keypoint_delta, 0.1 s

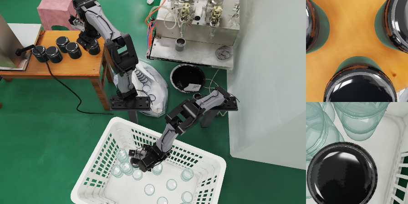R -60 1163 242, -48 87 11, 15 -4 99, 86. L -302 770 724, -26 95 18, 50 -3 86, 91. Camera 1302, 0 89 46, 100 0 0

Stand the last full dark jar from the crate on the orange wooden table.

R490495493492493487490501496 L507489499514506495506502489
